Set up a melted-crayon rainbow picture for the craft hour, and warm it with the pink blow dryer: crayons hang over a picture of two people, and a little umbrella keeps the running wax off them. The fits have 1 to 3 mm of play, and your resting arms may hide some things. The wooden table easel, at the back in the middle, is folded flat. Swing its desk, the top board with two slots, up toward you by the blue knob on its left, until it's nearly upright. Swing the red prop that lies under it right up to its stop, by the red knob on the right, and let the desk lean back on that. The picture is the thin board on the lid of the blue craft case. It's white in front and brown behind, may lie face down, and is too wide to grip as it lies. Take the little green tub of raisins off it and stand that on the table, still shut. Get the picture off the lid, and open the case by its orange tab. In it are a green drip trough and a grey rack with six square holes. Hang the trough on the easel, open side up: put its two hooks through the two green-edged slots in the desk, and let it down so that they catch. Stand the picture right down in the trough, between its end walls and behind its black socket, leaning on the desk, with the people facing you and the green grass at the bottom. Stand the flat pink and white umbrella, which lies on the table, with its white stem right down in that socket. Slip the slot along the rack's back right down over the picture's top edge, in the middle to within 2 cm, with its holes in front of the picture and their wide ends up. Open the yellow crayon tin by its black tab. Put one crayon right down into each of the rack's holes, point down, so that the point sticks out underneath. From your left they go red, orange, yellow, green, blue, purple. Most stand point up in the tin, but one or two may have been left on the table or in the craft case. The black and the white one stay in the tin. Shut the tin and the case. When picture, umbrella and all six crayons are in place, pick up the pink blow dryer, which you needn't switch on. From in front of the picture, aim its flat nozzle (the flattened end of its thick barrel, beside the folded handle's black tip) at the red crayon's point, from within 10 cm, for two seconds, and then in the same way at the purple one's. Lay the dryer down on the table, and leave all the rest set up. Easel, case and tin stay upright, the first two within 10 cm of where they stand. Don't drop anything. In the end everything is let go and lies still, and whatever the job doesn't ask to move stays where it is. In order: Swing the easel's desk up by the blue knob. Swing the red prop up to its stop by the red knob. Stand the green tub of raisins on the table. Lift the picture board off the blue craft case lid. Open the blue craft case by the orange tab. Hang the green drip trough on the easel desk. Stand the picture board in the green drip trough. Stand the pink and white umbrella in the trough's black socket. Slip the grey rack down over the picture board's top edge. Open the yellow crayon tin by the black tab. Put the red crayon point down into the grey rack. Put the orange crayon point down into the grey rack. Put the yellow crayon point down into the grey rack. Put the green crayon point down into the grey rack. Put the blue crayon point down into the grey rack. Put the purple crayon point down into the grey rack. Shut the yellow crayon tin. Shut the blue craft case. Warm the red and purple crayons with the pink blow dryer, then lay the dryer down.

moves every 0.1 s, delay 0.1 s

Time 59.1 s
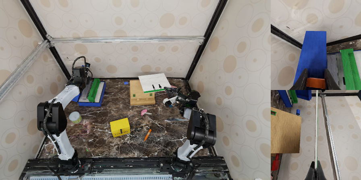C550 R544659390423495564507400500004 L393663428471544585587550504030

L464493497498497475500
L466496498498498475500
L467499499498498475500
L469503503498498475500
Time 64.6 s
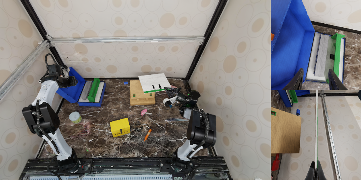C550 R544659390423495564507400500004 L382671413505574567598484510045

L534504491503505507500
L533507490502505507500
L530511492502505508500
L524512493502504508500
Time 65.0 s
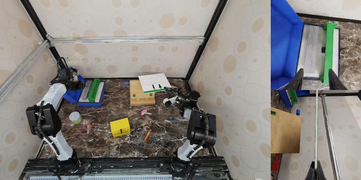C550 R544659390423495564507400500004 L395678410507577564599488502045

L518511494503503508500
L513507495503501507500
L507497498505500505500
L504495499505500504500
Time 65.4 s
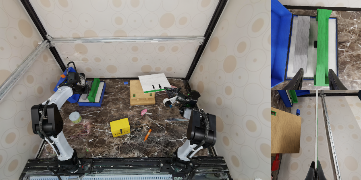C550 R544659390423495564507400500004 L402687408506579561600494497045

L503496499504500504500
L504499497503500504500
L505501496503500503500
L505501496502500503500
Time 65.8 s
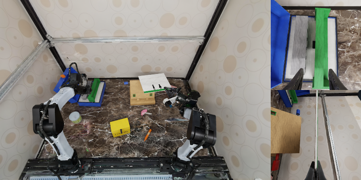C550 R544659390423495564507400500004 L404688409505579561600497496045

L503501496502500503500
L503500498503500503500
L504502497502500503500
L503501497
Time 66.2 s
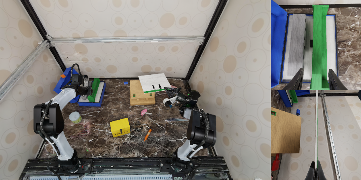C550 R544659390423495564507400500004 L405690408504579561600498496045

L501498498
L499498497
L499499497
L499499496
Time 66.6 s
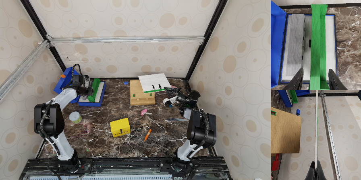C550 R544659390423495564507400500004 L406691408504579562600499495045

L499498496
L500497497
L500493499
L501492500
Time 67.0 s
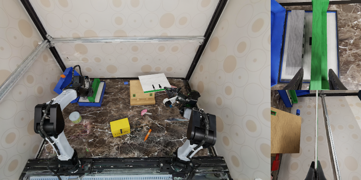C550 R544659390423495564507400500004 L405693407503579561600500496045

L500492500
L500495500
hold
hold
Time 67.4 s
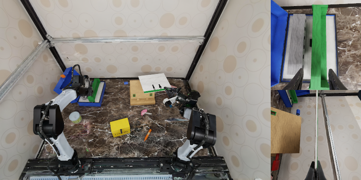C550 R544659390423495564507400500004 L405690408502578563600501496045

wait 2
L500510506
L500518513
L500524517
L501530519
L501529520
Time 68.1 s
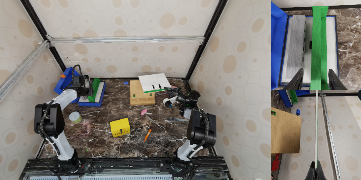C550 R544659390423495564507400500004 L405693410502578563600501496045

L501523521
L501513519
L500507514
L500505510
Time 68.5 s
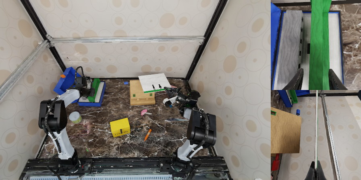C550 R544659390423495564507400500004 L406699413502578562600501496045

L500505508
L500506507500500499492
L500506507499500499492
L500506505499500499484
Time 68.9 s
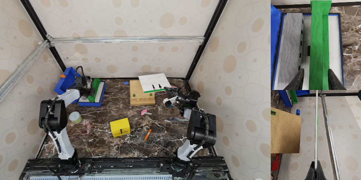C550 R544659390423495564507400500004 L406699414502578563600501496041

L500505503499500500484
L500504500499500500484
L500501499500500500484
L500501499500500500486
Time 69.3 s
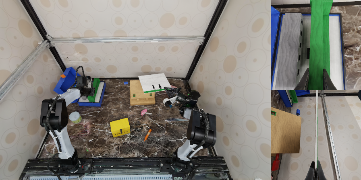C550 R544659390423495564507400500004 L406700415502578563600501496022

L500501499500500500492
L500501500500500500492
L500501499500500500492
hold
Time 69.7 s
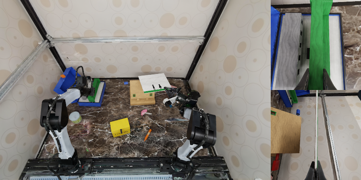C550 R544659390423495564507400500004 L406700415502578563600501496022

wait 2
L500488499
L500476499
L500462499
L500451499
L500444497
L501441494
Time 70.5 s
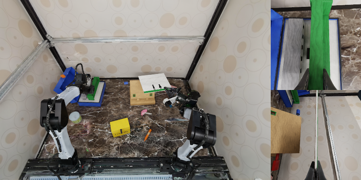C550 R544659390423495564507400500004 L406694416502579562600501496022

L510448483503505504490
L519455474505510508490
L528469465507515513490
L532480463508518516490
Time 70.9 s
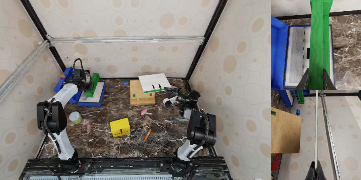C550 R544659390423495564507400500004 L409683413503577563599504491022

L530487466510519517490
L528486472513519517490
L527482475515519517490
L528479477517519517490
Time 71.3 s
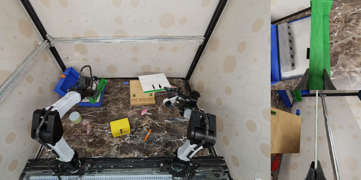C550 R544659390423495564507400500004 L421686399505576565593521468022

L529477478518520516490
L529478478518519516490
L529479481518519516490
L531480483519519515490
